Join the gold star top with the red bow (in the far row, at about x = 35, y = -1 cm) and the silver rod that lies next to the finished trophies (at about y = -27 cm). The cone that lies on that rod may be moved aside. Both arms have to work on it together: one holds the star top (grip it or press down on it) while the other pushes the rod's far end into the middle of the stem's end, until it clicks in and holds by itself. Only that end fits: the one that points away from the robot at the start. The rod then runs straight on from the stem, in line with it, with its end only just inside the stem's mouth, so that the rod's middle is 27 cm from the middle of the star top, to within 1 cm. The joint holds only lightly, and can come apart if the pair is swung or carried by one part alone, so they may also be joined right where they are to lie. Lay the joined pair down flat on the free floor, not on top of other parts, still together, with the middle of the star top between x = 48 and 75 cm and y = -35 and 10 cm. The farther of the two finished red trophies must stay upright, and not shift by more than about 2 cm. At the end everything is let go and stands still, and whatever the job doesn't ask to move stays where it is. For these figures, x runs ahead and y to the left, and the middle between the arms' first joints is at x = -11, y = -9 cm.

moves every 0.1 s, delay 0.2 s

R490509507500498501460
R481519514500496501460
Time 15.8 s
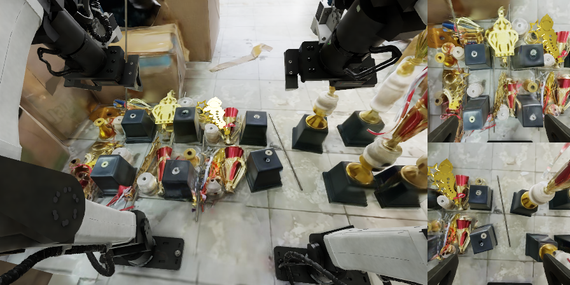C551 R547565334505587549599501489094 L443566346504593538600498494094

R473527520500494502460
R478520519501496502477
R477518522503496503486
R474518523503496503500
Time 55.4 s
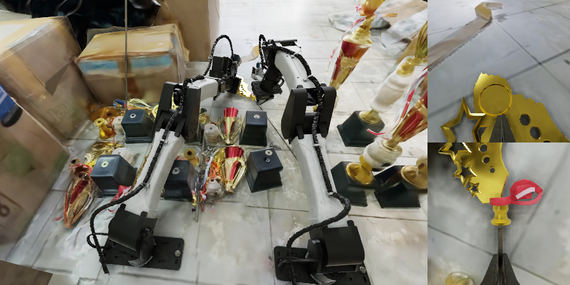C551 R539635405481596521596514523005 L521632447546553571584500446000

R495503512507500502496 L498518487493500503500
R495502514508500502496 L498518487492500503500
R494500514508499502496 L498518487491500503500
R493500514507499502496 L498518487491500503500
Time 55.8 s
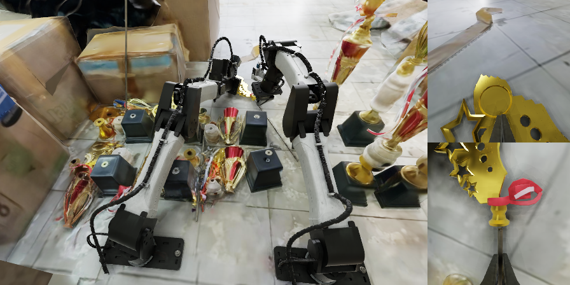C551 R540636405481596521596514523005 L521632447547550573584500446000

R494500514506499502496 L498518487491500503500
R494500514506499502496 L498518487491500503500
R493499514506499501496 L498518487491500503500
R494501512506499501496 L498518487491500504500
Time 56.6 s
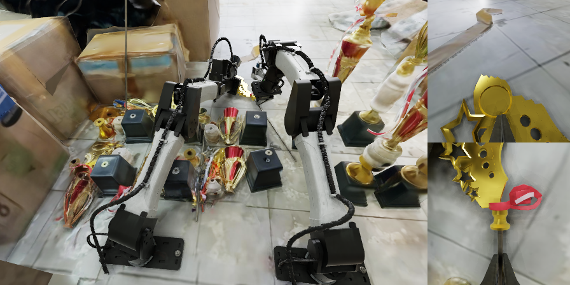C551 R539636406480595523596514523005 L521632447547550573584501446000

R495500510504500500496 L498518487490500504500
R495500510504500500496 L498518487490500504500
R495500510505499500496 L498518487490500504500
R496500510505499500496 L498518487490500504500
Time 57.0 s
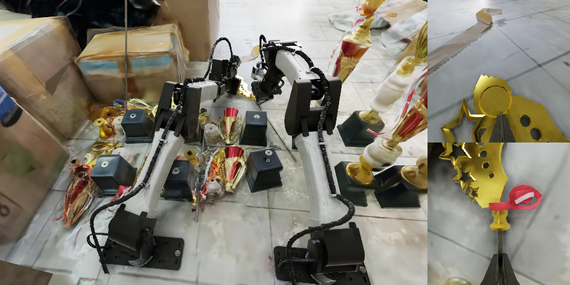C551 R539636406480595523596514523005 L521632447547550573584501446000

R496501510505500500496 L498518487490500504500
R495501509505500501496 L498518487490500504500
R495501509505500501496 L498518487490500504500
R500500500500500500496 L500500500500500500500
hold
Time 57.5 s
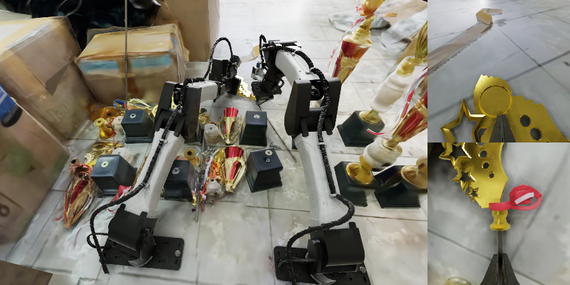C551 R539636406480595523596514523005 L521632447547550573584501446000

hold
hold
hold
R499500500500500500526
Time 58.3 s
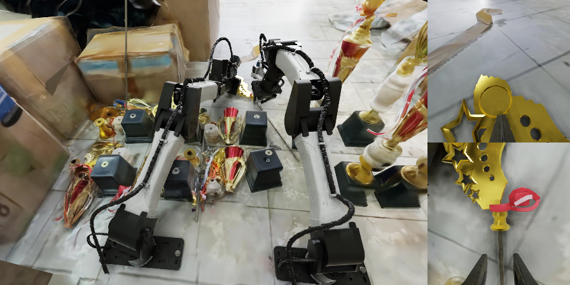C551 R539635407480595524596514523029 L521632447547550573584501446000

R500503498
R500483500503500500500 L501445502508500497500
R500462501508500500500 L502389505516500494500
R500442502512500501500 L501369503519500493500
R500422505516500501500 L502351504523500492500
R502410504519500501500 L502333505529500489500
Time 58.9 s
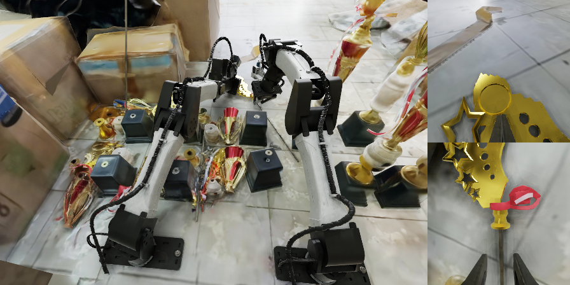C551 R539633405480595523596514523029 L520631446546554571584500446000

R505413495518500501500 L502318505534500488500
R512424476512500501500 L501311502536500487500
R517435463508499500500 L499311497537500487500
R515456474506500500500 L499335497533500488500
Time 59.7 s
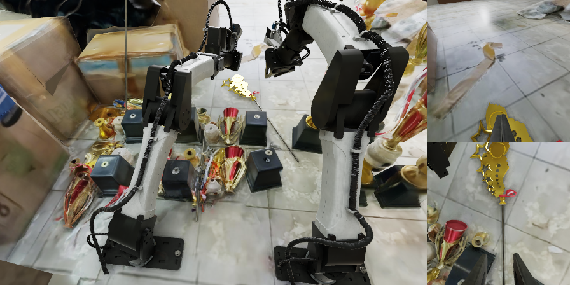C551 R544599397479589540596511525029 L520601446548542577584503446000

R500496500 L500387498526500491500
R500496500 L500387498526500491500
R500496500 L500386498526500491500
R500496500 L500386498526500491500
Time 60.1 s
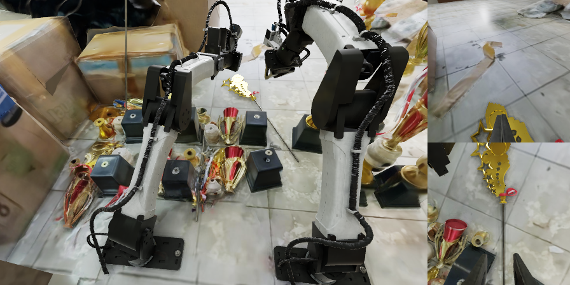C551 R543599397479589539596511526029 L520601445548543577584502446000

R500496500 L500386498526500491500
R500494500 L500386498526500491500
R500490501504500500500 L500386498526500491500
R500488501504500500500 L500387498526500491500
R500490501 L500391498525500491500
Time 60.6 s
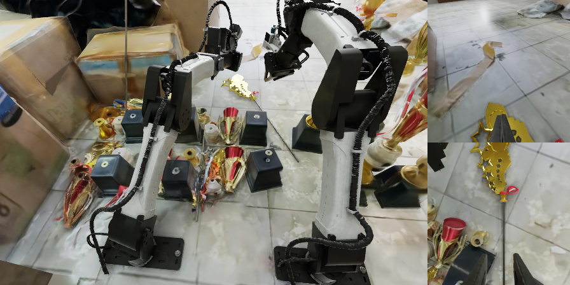C551 R543601397479590539596511526029 L520600445548543577584502446000

R500495501 L500403499523500492500
R500498500 L500420499520500493500
L500431499517500494500
L500434499517500494500
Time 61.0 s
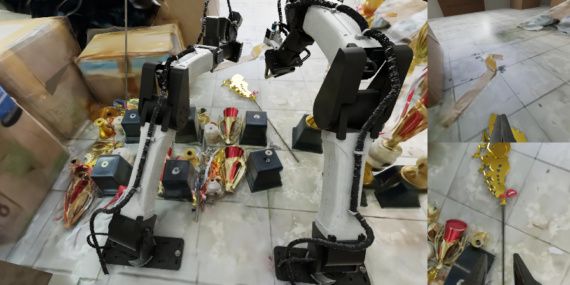C551 R543599397479589541596511526029 L520589446549535580584504446000

L500434499517500494500
L500434499516500494500
L500435499516500494500
L500434499516500494500
L500435499516500494500
L500435499516500494500
L500436498516500494500
L500436498516500494500
L500436498516500494500
L500436498516500494500
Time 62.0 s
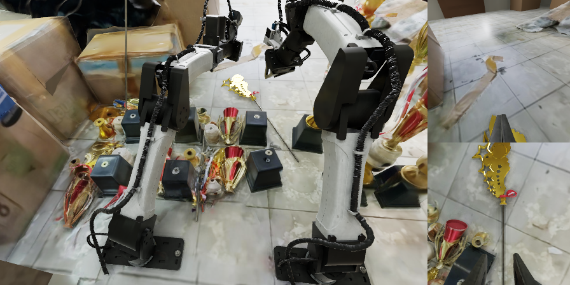C551 R543598397479588541596511527029 L520589446549535580584504446000

L499436499516500494500
L500439498515500494500
L500448499513500495500
L500461500511500496500
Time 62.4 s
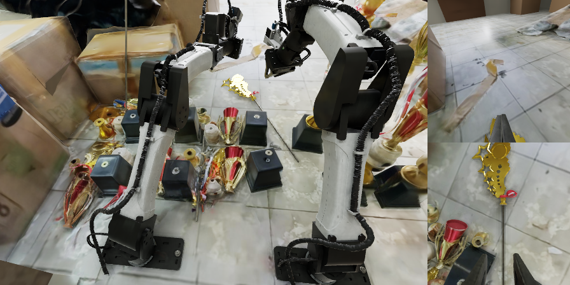C551 R543598397479588541596511527029 L520582445550530581584505447000

L500470500509500497500
L500473500508500497500
L500474500507500497500
L500474500507500497500
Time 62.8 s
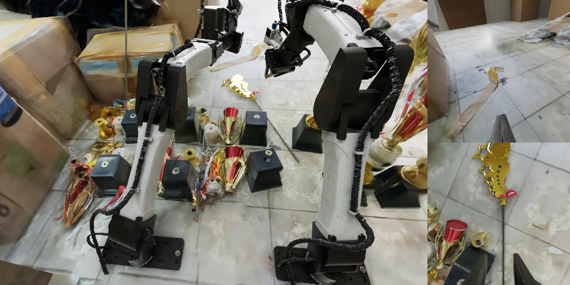C551 R543598397479588541596511527029 L520579445550527582584506447000

L500474500507500497500
L500474500507500497500
L500474500507500497500
L500474500507500497500
L500500500500500500500
L500500500500500500500
L500503500
L500503500
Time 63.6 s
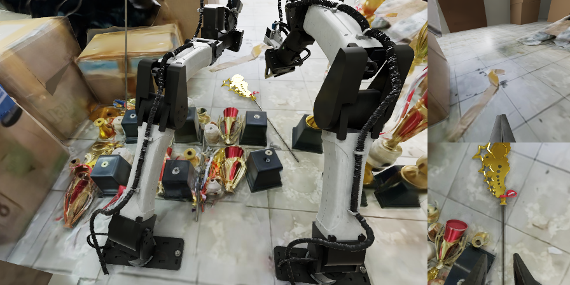C551 R543598397479588541596511527029 L520577446550525583584507447000

L500503500
L500503500
L500503500
L500503500
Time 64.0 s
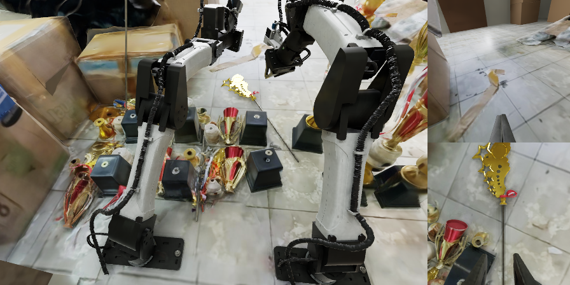C551 R543598397479588541596511527029 L520577446550525583584507447000

L500503500
L500503500
L500503500
L500503500
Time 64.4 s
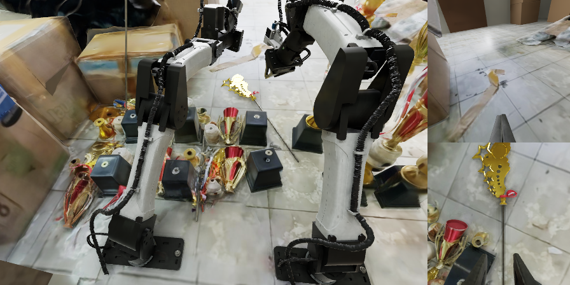C551 R543598397479588541596511527029 L520577446550525583584507447000

L500503500
L500503500
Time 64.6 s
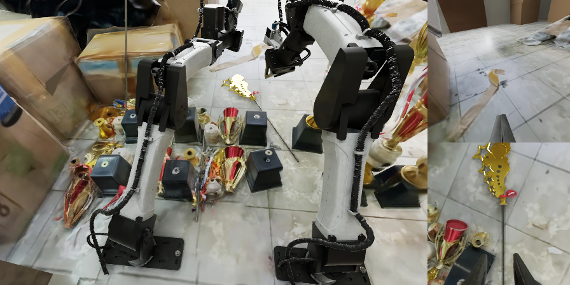C551 R543598397479588541596511527029 L520577446550525583584507447000

done
